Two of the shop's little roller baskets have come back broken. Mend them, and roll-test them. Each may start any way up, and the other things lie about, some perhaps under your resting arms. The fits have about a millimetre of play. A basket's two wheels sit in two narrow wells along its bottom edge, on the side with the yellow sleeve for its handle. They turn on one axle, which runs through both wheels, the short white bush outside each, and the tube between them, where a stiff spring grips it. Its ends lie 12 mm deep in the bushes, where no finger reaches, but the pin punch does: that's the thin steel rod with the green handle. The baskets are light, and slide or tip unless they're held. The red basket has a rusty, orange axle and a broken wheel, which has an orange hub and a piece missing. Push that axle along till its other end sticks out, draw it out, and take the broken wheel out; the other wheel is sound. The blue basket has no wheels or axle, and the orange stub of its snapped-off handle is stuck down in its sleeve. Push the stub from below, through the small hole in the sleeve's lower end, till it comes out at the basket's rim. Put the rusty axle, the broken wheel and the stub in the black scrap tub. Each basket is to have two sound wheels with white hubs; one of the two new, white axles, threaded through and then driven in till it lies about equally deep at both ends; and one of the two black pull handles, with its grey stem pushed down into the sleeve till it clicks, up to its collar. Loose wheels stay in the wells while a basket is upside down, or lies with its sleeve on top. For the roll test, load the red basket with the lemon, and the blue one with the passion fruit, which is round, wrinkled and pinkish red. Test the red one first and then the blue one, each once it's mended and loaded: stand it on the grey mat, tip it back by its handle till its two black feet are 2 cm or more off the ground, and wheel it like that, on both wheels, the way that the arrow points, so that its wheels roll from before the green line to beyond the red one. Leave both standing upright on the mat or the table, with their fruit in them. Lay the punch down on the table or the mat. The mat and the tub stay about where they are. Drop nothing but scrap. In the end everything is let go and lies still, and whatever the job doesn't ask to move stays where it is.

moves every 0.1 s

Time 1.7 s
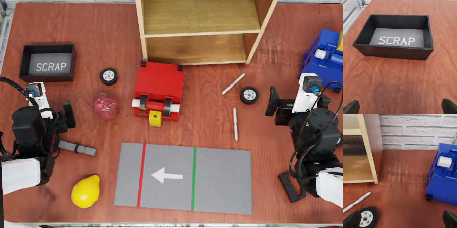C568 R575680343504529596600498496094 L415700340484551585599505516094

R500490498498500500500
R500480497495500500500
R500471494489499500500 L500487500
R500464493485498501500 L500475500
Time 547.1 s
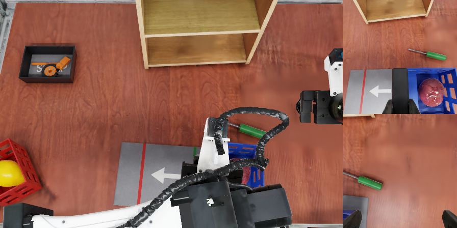C568 R581663323500590543600500501093 L515651291504572569600502493017

L500514500
L501518501499500499490
L502519501
L503519501
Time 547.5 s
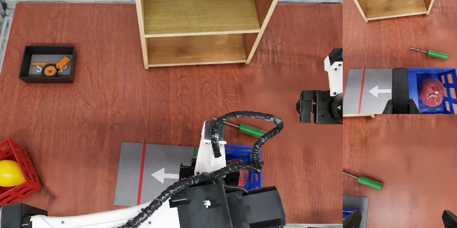C568 R581663323500590543600500501093 L515655291504572569600502493017

L503515501
L503513501498500498490
L503513501
L502515500
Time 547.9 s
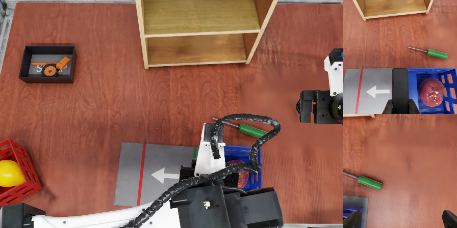C568 R581663323500590543600500501093 L515657291505572570600500493017

L502517499
L502518500
L502514500
L502511500
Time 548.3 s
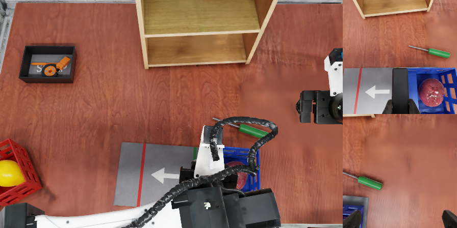C568 R581663323500590543600500501093 L515660291505572570600500493017

L501508500498501498490
L500508499
L500508499
L501508499
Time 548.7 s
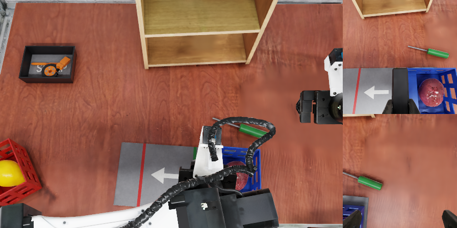C568 R581663323500590543600500501093 L515660291506571570600499492017

L502508500
L501507499
L501505498
L500504498
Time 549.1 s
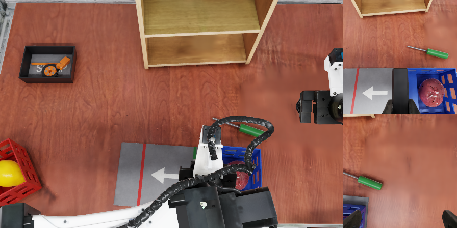C568 R581663323500590543600500501093 L515661292506572570600498493017

L500504498
L500504498
L500504498
L499503498
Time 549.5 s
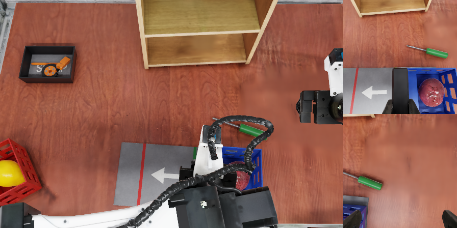C568 R581663323500590543600500501093 L516661292507572569600498493017

L499503498
L499503498
L499503498
L499503498
L499502499
L499502499
L499502499
L499502499
L499502500
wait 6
L490503500499500495490
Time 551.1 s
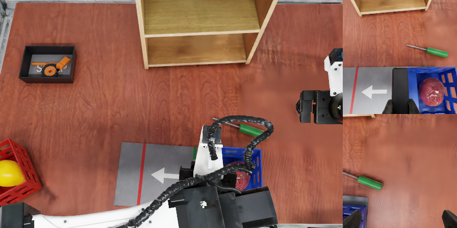C568 R581663323500590543600500501093 L515661291507572569600497492017

L481505501498500489490
L476507501498500485490
L481507502498500485490
L489507502498501487490
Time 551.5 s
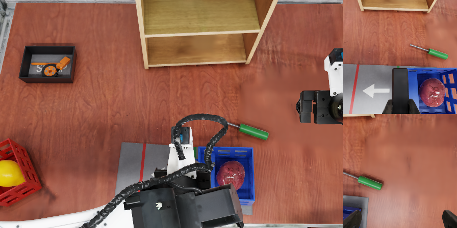C568 R581663323500590543600500501093 L506663291516572568598483494018

L498505502499502492490
L500505502499502493490
L501505501499502493490
L498506501499501493490
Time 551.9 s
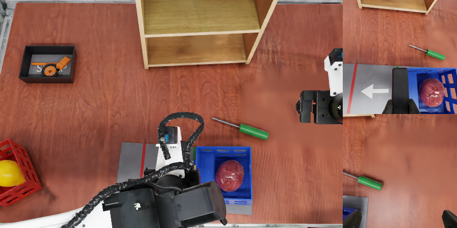C568 R581663323500590543600500501093 L503664292521571568597476494018

L499506502499501493490
L500506502499501493490
L500506502499501492490
L502505501499501494490
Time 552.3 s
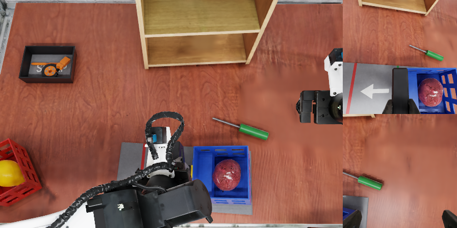C568 R581663323500590543600500501093 L500665292525569567595471494018

L505504501499501496490
L507503501499501497490
L508503501499501497490
L508503501499501497490
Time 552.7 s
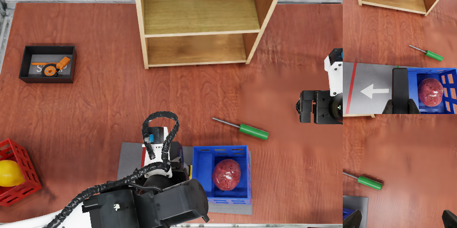C568 R581663323500590543600500501093 L500665292526569567595469494018

L507503501
L507503501
L506503501
L506502500
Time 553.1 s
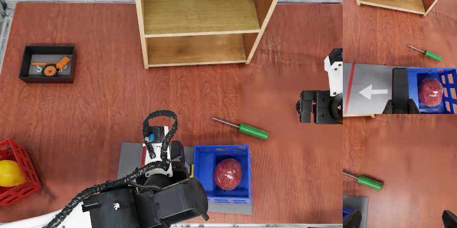C568 R581663323500590543600500501093 L501665292527569567595468494018

L505502499
L504502499
L503501499
L503501499
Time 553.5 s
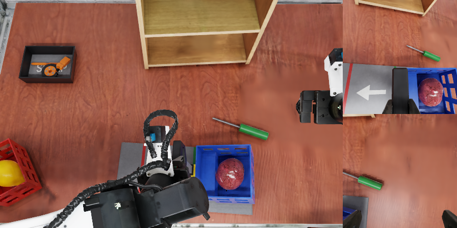C568 R581663323500590543600500501093 L502665293528569567594467494018

hold
hold
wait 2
L489500501
L480500501
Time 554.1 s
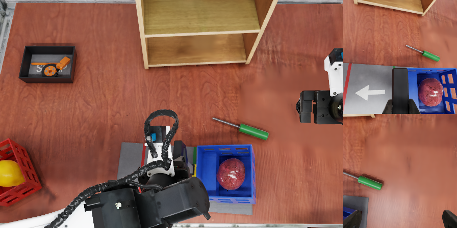C568 R581663323500590543600500501093 L501665293529569567594466494018

L466500501
L455500501
L459499501501501504490
L457497502503502506490
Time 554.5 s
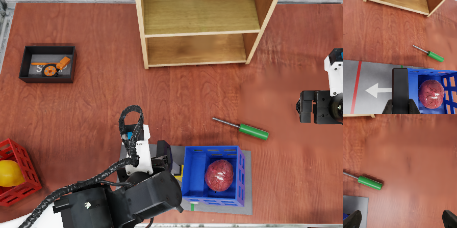C568 R581663323500590543600500501093 L492666293531569565593462496018

L454497503503502506490
L459497503503502506490
L454497503504501507490
L454497503504502506490
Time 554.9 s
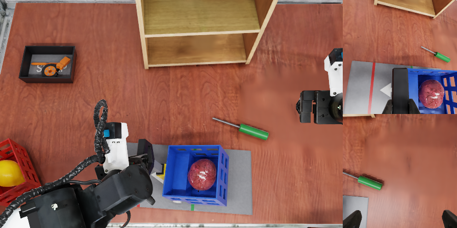C568 R581663323500590543600500501093 L481666294531569565593462496018

L460497503503501506490
L456496503504501506490
L457496503504502506490
L462497502504502505490
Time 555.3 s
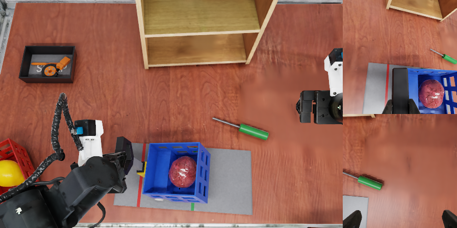C568 R581663323500590543600500501093 L469666295530569565593463497018

L463497501504502506490
L470497501503503506490
L471497501503503505490
L474497500503503505490
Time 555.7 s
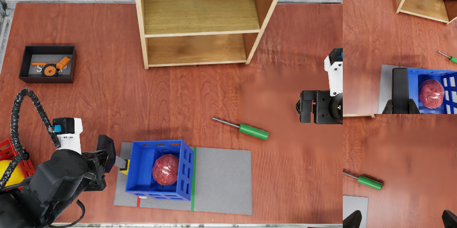C568 R581663323500590543600500501093 L460666296529570565593463497018

L480497499504503505490
L484497499503503505490
L487496499503503504490
L487495500504502503490
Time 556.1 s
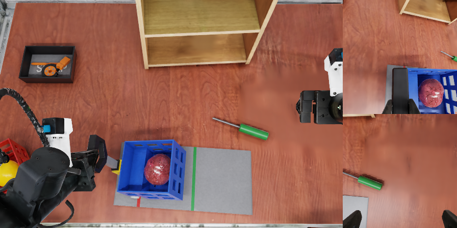C568 R581663323500590543600500501093 L456666296530570565593464496018

L487495500504502503490
L486496500504502504490
L486496500504502504490
L490495500504502504490
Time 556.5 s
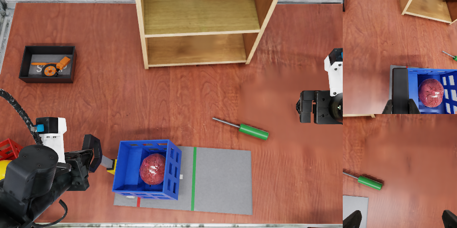C568 R581663323500590543600500501093 L453666296530569565593464496018

L493495499504502503490
L495496499504501503490
L494496500504500503490
L494496500504500503490
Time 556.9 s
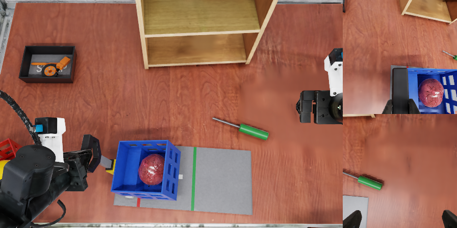C568 R581663323500590543600500501093 L453666296530569566593464494018

L494496500503500503490
L494496500503500503490
L496496501502499502490
L497497501
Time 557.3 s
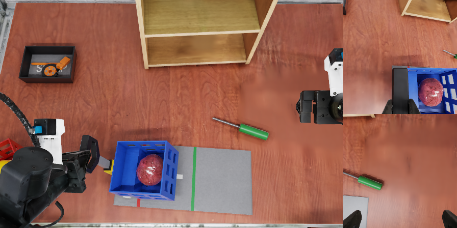C568 R581663323500590543600500501093 L452666295530569566594466493018

L498497501
L498497501
L498497501
L498497501
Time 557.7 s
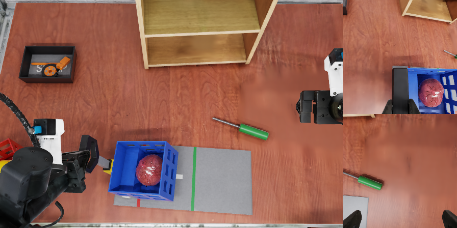C568 R581663323500590543600500501093 L452666295530569566594466493018

L498497501
L499497501
L499497501
L501497501
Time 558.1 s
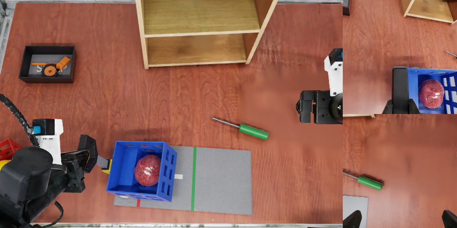C568 R581663323500590543600500501093 L451665295528569567594467494018

L501498501
L502498501
L501498501
L501498501
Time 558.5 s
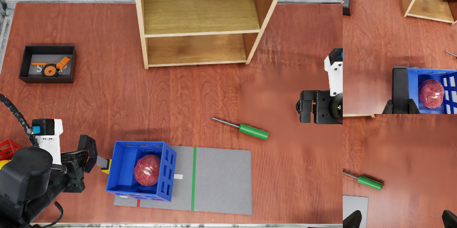C568 R581663323500590543600500501093 L451665295528569567594467494018

L511495500501500505490
L521493499501501511490
L519493500501500510490
L513495502501495510490
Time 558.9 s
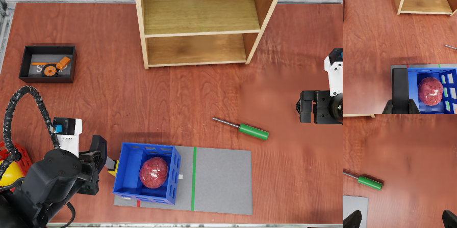C568 R581663323500590543600500501093 L458663295526571566596477487018

L508497501501493509490
L508499500501494510490
L504497502501494507490
L501498501501494506490
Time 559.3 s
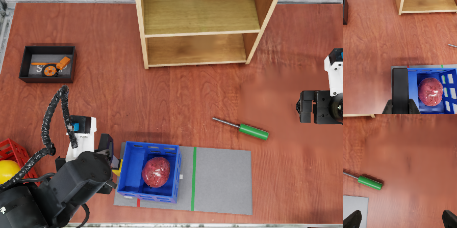C568 R581663323500590543600500501093 L462662295517573566599487489018

L500501500501494507490
L501500500501495507490
L501500501501495507490
L500500501501496507490
